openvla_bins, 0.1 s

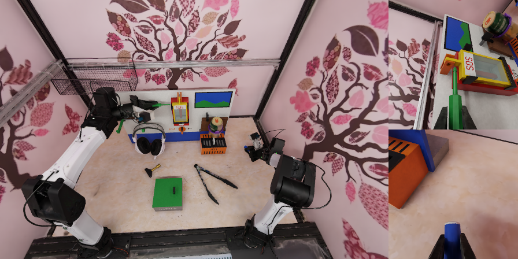R 314 112 903, -40 -16 90, 88 -33 33, 16. L -170 -104 666, 84 -27 48, 1 88 48, 13. Camera 817, 1 -66 -75

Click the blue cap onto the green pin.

120 120 112 135 127 117 0 128 128 128 128 128 128 0
